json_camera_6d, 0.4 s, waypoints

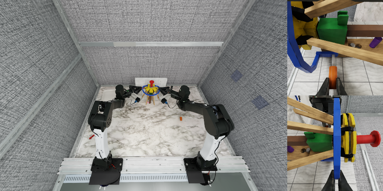R 131 -53 775, -86 -39 32, 1 -64 -77, 7. L -27 -61 822, 88 -38 30, 0 63 78, 13. Camera 796, 0 -64 -77
{"right": {"position": [0.131, -0.053, 0.775], "rotation": [-0.506, 0.663, -0.552, 0.007, -0.636, -0.771], "gripper": 0.007}, "left": {"position": [-0.027, -0.061, 0.822], "rotation": [0.484, 0.681, -0.549, 0.002, 0.627, 0.779], "gripper": 0.013}}

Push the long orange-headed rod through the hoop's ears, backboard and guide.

{"right": {"position": [0.131, -0.053, 0.775], "rotation": [-0.505, 0.663, -0.552, 0.007, -0.636, -0.771], "gripper": 0.000}, "left": {"position": [-0.015, -0.060, 0.822], "rotation": [0.473, 0.681, -0.559, 0.005, 0.632, 0.775], "gripper": 0.000}}
